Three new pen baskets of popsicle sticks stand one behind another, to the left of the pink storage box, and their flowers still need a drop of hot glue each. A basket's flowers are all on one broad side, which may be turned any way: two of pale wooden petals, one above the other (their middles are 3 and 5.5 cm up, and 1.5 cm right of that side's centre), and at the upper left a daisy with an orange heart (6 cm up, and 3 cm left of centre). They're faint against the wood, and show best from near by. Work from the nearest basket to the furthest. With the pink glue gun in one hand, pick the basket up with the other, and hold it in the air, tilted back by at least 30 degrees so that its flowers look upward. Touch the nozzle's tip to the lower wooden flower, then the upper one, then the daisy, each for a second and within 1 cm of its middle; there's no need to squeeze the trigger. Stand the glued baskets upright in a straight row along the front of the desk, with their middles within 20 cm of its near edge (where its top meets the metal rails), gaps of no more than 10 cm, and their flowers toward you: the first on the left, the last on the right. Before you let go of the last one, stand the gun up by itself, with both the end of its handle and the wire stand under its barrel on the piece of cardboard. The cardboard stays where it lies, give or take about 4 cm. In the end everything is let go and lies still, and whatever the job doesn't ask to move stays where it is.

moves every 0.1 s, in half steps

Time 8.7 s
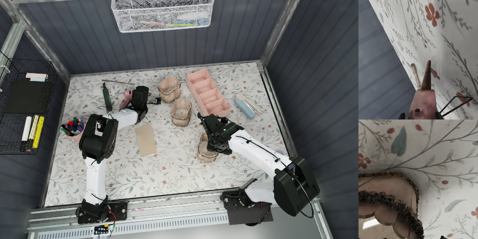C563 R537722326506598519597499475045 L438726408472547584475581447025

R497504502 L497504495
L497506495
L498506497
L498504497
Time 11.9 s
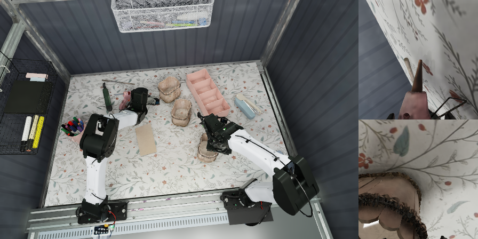C563 R536722326505598518597500476045 L435728408468545583477582447042

L500488509506498499500
L503488505
L505490504
L505490504
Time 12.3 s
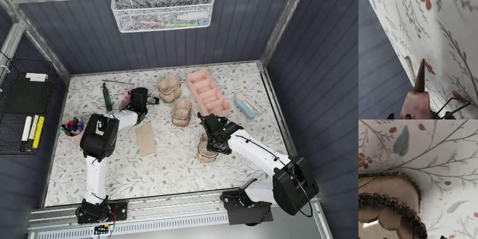C563 R536722326505598518597500476045 L435727409467544584478583448042

L505490504
L505494502
L505494502
L505494502
L503494501
L503496501
L503496501
L503496501
L503498501
hold
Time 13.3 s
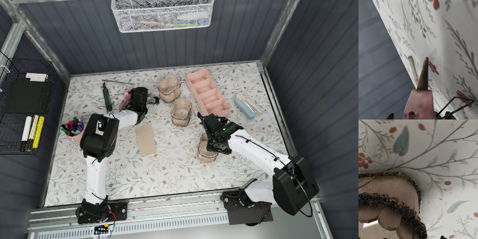C563 R536722326505598518597500476045 L435727409467543584478583449042

L502498499500500500460
L502498499500500500460
L505506497498502497465
L503508496498500497466
